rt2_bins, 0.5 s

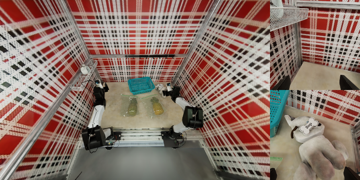R 457 -335 164, 86 7 -51, 19 -96 20, 95. L 402 392 332, 97 24 -5, 24 -97 5, 76. Camera -136 66 883, 64 -1 -77, -1 -100 0

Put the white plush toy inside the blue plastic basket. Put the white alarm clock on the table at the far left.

0 150 125 127 117 162 152 0 138 148 182 129 131 137 76
